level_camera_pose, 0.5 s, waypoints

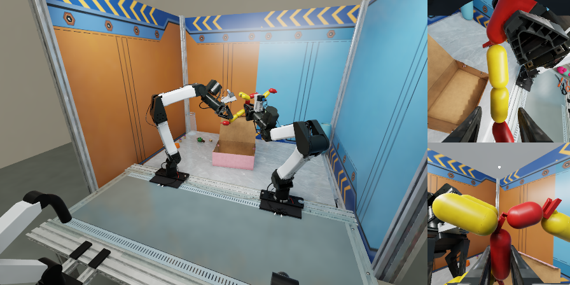R 187 240 1083, -44 -42 79, 88 -4 47, 25. L 94 304 1063, 77 61 -18, 6 -35 -93, 53. Camera 634, 0 39 92, 100 0 0
R547560521456458579588496547025 L523576516577561482506465407053

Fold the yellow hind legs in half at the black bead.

R547560521456458579588496547000 L526577516579560486507468405052
